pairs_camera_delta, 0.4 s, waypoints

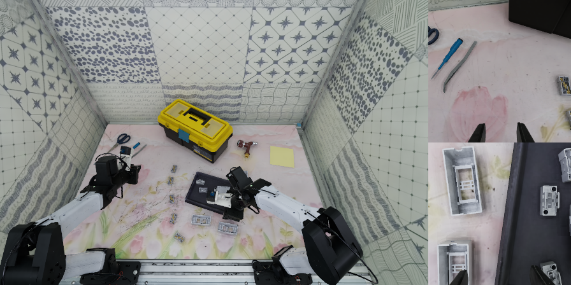R 47 270 832, -41 52 75, 17 -76 62, 54. L -340 107 895, 14 -25 96, 98 13 -11, 28. Camera 886, 0 -63 -77

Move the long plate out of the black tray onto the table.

R: position x=+11 y=-95 z=+42 rotation rx=-1.3 ry=+2.9 rz=-10.3 grip=-1 | L: position x=+0 y=+0 z=+0 rotation rx=+0.0 ry=-0.1 rz=+0.0 grip=+1
